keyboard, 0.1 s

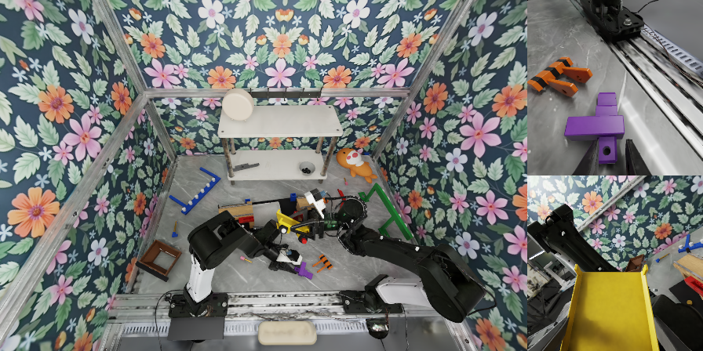R 98 653 323, -100 -2 -6, -6 60 80, 68. L 125 883 245, 79 46 -41, -45 -1 -89, 25. Camera 908, 0 78 63, 100 0 0

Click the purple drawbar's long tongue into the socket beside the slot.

R> x16
